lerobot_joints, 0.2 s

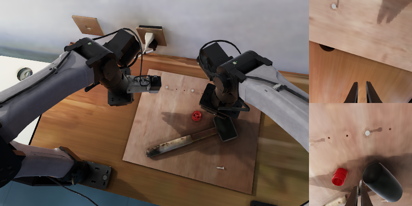R joints 41 108 84 -65 -2 54, 256 -72 77, -3 3 -100, -23 -97 -3, 7. L joints -24 88 64 -63 5 49, 247 192 94, 2 -9 -100, -96 -28 0, 14. Camera 50 -1 709, 29 17 -94, 22 -97 -11
{"right_j1.pos": 41.0, "right_j2.pos": 107.6, "right_j3.pos": 83.6, "right_j4.pos": -65.1, "right_j5.pos": -2.0, "right_j6.pos": 54.5, "right_grip.pos": 7, "left_j1.pos": -23.7, "left_j2.pos": 87.9, "left_j3.pos": 64.5, "left_j4.pos": -62.7, "left_j5.pos": 4.7, "left_j6.pos": 49.5, "left_grip.pos": 16}

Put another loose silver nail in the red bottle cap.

{"right_j1.pos": 42.3, "right_j2.pos": 111.7, "right_j3.pos": 90.3, "right_j4.pos": -70.7, "right_j5.pos": -5.9, "right_j6.pos": 54.6, "right_grip.pos": 0, "left_j1.pos": -22.1, "left_j2.pos": 84.8, "left_j3.pos": 61.6, "left_j4.pos": -60.1, "left_j5.pos": 7.7, "left_j6.pos": 49.0, "left_grip.pos": 15}
